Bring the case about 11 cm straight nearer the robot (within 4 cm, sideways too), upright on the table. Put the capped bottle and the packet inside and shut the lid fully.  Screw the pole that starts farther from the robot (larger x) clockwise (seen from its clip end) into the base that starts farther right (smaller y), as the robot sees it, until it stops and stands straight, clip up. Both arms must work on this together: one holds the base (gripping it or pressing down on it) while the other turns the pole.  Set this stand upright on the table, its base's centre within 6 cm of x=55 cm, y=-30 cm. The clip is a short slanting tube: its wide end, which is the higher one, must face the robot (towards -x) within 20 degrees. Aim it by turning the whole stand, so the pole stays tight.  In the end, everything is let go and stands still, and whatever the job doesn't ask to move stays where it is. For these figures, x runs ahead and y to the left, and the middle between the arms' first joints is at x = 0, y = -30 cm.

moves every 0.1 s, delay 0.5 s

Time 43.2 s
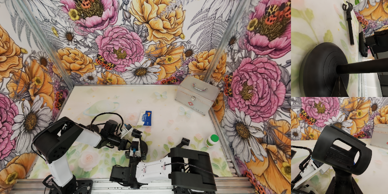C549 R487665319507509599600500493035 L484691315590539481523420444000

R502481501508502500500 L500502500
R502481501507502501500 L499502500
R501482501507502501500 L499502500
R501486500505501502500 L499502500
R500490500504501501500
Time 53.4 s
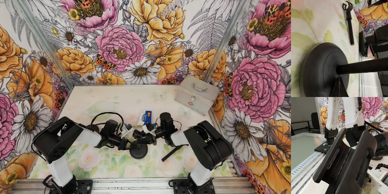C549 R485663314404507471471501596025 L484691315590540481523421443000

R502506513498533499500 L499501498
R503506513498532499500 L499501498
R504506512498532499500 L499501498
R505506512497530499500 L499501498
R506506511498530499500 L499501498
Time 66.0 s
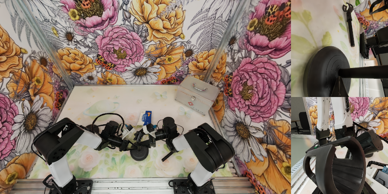C549 R484662315403507477477500597053 L486691315590540484525422442000

R505498491499493502500 L496510497497499503500
R505496491499494503500 L496510497497499503500
R504494492500495503500 L496510497497499503500
R502494494500496503495 L496510497497499503500
R501496496500498502495 L496510497497499503500
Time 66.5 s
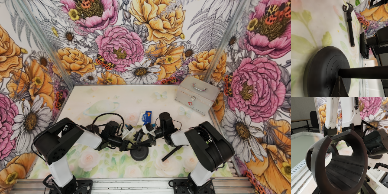C549 R485664314406509468469502595053 L486691315590540484525422442000

R501497498501499501494 L496510497497499503500
R501499499500500500494 L496510497497499503500
R501501499499500499494 L496510497497499503500
R500501500499501499494 L496510497497499503500
R500500500500501500494 L496510497497499503500
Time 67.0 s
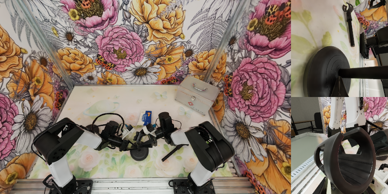C549 R486663312407506464464501593049 L486691315590540484525422442000

R500500501500501500494 L496510497497499503500
R500500501500501500494 L496510497497499503500
R499500501500501500494 L496510497497499503500
R499501501500500499494 L496510497497499503500
R500501501500500499494 L496510497497499504500
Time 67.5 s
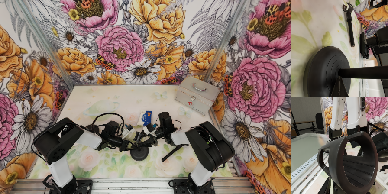C549 R486663312407506463463502593038 L486691315590540484525422442000

R499501501500500499494 L496510497497499503500
R499499502501500500494 L496510497497499503500
R499498503502501501494 L496510497497498503500
R499498502502501501495 L496510497497499503500
R499498502502500501495 L496510497496499504500
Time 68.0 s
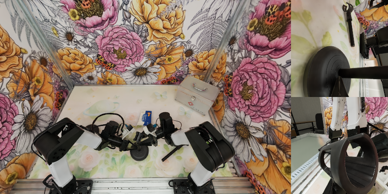C549 R486663311407506463463503593028 L486691315590540484525422442000

R499498502503501501507 L496511496496498504500
R499498502503502501500 L496510497496498504500
R499499503503505501500 L496510497497498503500
R498500504503507500500 L496510497497498503500
R498501506503513500500 L496510497496498503500
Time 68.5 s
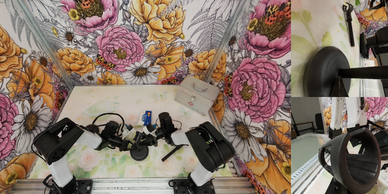C549 R486663312407507463464505593025 L486691315590540484524422442000

R497502509503518499500 L496511496496498504500
R498502510502524499500 L495511496496499504500
R498502513501529498500 L495510496496498504500
R498502514500532499500 L496510496496499504500
R499503516499534499500 L496510496496498504500
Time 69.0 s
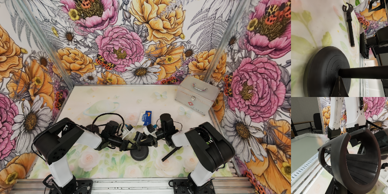C549 R486663311406507467467503594025 L486691315590540484524422442000

R500502517499535499500 L496510496496498504500
R502503518499535499500 L496510496496498504500
R503503519499535499500 L496510496496498504500
R505503520499535499500 L495510497496498504500
R506503518499532499500 L495510497496498504500
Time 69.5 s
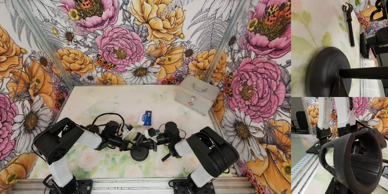C549 R486663311401508492492500600025 L486691315590540484524422442000

R507504517499530499500 L496510497497498504500
R507504516499524499500 L496510497497498504500
R507504514498520500500 L496510498497498504500
R507504513498515499500 L496510498497498504500
R507504512499512499500 L496510498497498504500
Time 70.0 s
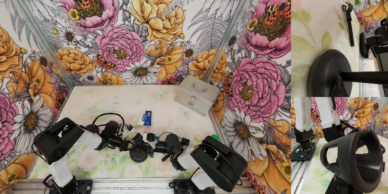C549 R485663311403509523523500597025 L486691314590540483524422442000

R507504512499510499500 L496510498497498504500
R507504511499509499500 L496510498497498504500
R507504511499509499500 L496510498497498504500
R507504511499509499500 L496510498497498504500
R507504511499508499500 L496510498497498504500
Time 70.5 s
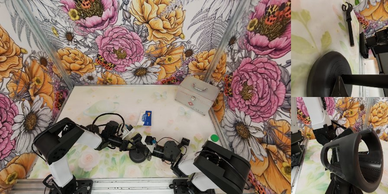C549 R484663311407508535535500594025 L486691314590540483524422442000

R507504510499507499500 L496510497497498504500
R506504510499507499500 L496510497497498504500
R505504509499506499500 L495510497496498504500
R504504507499505498500 L495510496496498504500
R503504505500503498500 L495510495495499504500
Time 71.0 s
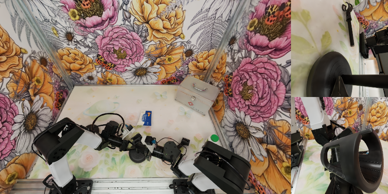C549 R484663311407508537537500593025 L486691314590540483524422442000

R502504504 L495510494495499504500
R502504502 L495510494495499504500
R501504502 L495511493495499504500
R501504501 L495510493495499504500
R501504501 L494510493494499504500
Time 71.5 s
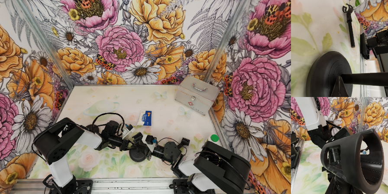C549 R485663313409508541541501591025 L486691315590540485525423441000

R501504500 L494510493494499504500
R500504500 L494510492494499504500
R500503500 L494510492494499503500
R500503499 L494510492494499503500
R500503499 L494510492494500504500
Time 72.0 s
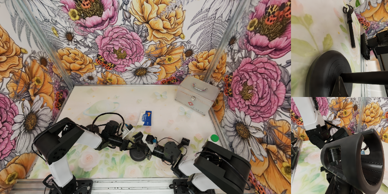C549 R485663313410508542542500591025 L486691316590541485525423441000

R499503498 L494510492494500504500
R499503498 L494510492494500504500
R499503498498499499490 L495510492494500503490
R499503498 L495510492494500503500
R499503498 L495510492494500503500
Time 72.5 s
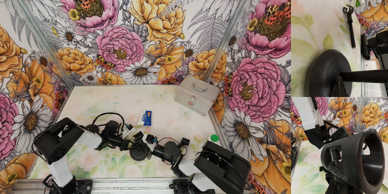C549 R486663314410508543543499590025 L486691316590541486525424441000

R499503498 L495510492494500503500
R499503498 L495510492494500504500
R499503499 L494495494494500500500
R499503499 L494480496494501497500
R499503498 L494467497494502495500
R499503498 L492454501496503492500
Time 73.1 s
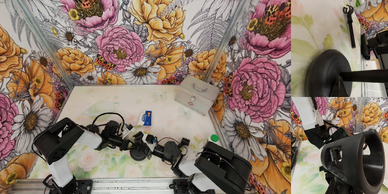C549 R486663314410509543543499590025 L486691316590541486525424441000

R499503497 L493441507501504487500
R497503494499496500490 L496434510505505484500
R497503493499496500490 L491433512508506483500
R497503493499496500490 L483435512509507484500
R497503493499496500490 L479440510509507485500
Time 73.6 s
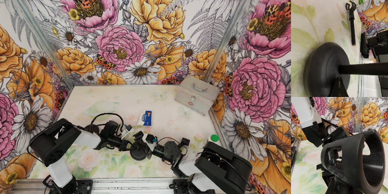C549 R486663315411509545545499589025 L482691314588545483531420449000

R497494493499496500490 L478446510511504489500
R497485493499496500490 L478451509514502493500
R497478499499500500490 L473453513516498497500
R495472505500504501490 L469452519519495501500
R493471508502505503490 L477458519519495500500
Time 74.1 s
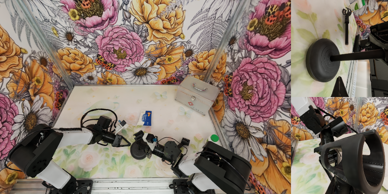C549 R486663316411508546546499589025 L474679318589542484530417453000

R492465517504511505490 L476460519519495502500
R491459526506516506490 L473462520519494504500
R493457527507517507490 L475462523519494503500
R493452534508519509490 L473459525521493504500
R492447539509521511490 L471459525522492505500
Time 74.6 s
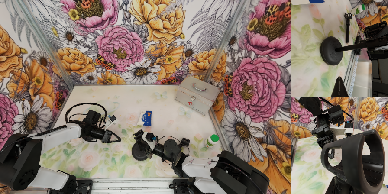C549 R487663316413517547548501588024 L461671320587549492539423450000

R491445536510518512490 L474461524521493504500
R490441538512519513490 L472459526522493505500
R490438540513520514490 L470459527522492507500
R488436537513517515490 L474460526522493505500
R488434540514518516490 L472459527523493506500
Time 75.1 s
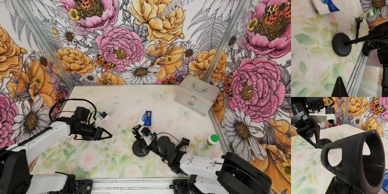C549 R485662325425524562563499577024 L449667324579561505555433450000

R489435543515519516490 L470458528523492508500
R489438541514517516490 L472459528523493507500
R490439543514518516490 L483462524521496504500
R491438545515519516490 L494466519519500500500
R492439544515519516490 L501469518517501498500
